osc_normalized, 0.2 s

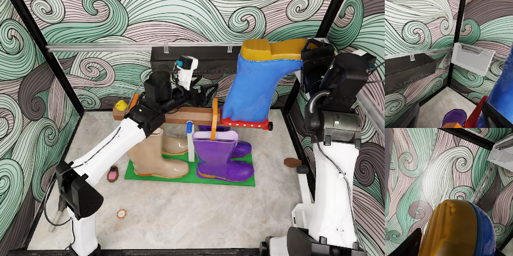R 392 -362 566, 99 -12 5, 1 -33 -94, 67. L 447 -97 436, 62 -78 -1, -78 -62 13, 79. Camera -127 -56 888, 64 1 -77, 0 -100 -1

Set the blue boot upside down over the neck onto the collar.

[-0.006, 0.002, 0.001, 0.000, 0.000, 0.000, -0.87, 0.000, 0.000, 0.000, 0.000, 0.000, 0.000, -0.68]
